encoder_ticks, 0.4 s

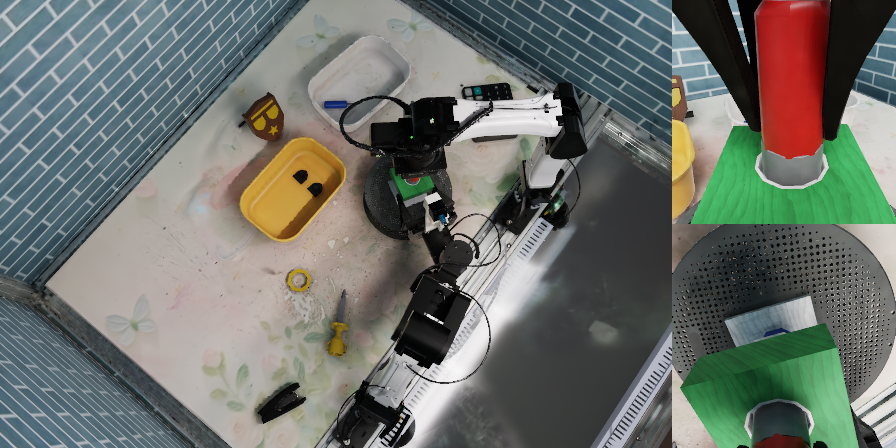R joints 40 96 92 -87 1 85, 227 -119 186, 0 -2 -100, -71 -70 2, 28. L joints -80 116 40 76 -51 0, 200 -102 137, 87 -50 1, -50 -87 1, 72. Camera 72 344 1417, 17 -21 -96, -79 -62 0
2502,3139,3100,1056,2060,3020,28,1138,3368,2505,2916,1471,2043,72

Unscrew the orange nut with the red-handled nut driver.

2505,3137,3098,1059,2060,2328,0,1138,3368,2505,2916,1471,2043,31
